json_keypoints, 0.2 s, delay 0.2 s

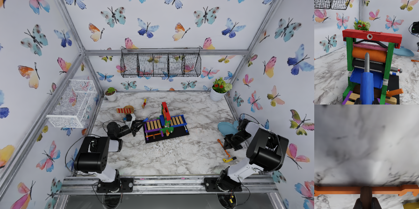R 205 -384 26, -8 26 -96, -95 -30 0, 11. L 311 150 181, 45 -89 2, -89 -45 6, 12. Camera -117 68 881, 63 0 -78, -1 -100 0
{"right": {"points": [215.1, -415.0, 141.2, 220.2, -379.6, 25.6, 190.7, -388.9, 25.6]}, "left": {"points": [256.9, 257.1, 178.5, 296.9, 142.9, 182.3, 325.5, 157.3, 180.4]}}

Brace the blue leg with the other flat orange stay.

{"right": {"points": [216.1, -415.4, 165.8, 215.8, -382.3, 50.1, 196.7, -388.3, 50.1]}, "left": {"points": [256.9, 257.1, 178.3, 302.3, 145.6, 181.7, 320.1, 154.6, 180.5]}}
